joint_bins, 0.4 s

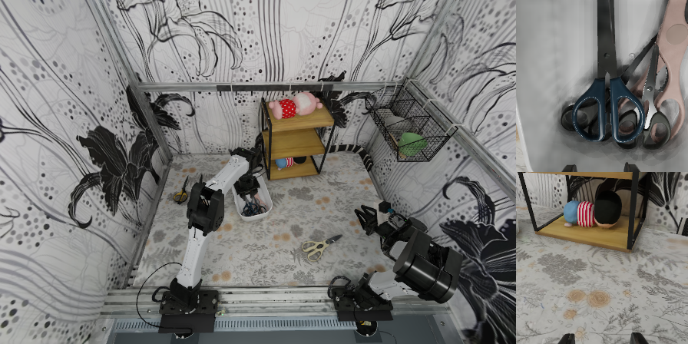R joints -42 82 15 40 -69 -25, 293 -362 133, 87 47 -16, 48 -88 -2, 36. L joints -26 132 121 -82 4 -46, 384 105 105, -6 -1 -100, 34 -94 -1, 27. Camera -128 62 893, 64 -1 -77, -1 -100 -1

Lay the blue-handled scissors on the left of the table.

128 128 128 128 128 128 103 125 130 128 128 128 124 77
